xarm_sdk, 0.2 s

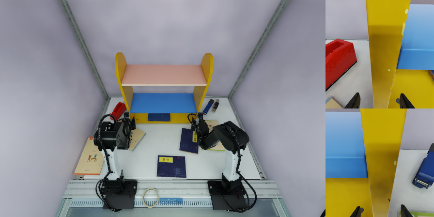R 449 -196 82, 98 0 -22, 1 -100 2, 46. L 448 303 86, 98 1 -21, 1 -100 0, 45. Camera -126 65 894, 64 -1 -77, 0 -100 1
right.set_servo_cartesian([448.6, -195.8, 81.7, 174.3, -77.3, 5.9])
right.set_gripper_position(422)
left.set_servo_cartesian([447.7, 303.1, 86.1, 179.7, -78.1, 0.9])
left.set_gripper_position(419)

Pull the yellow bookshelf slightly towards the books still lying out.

right.set_servo_cartesian([460.9, -192.8, 98.1, 177.4, -81.3, 3.5])
right.set_gripper_position(9)
left.set_servo_cartesian([455.2, 304.4, 95.2, 180.2, -81.0, 0.5])
left.set_gripper_position(3)
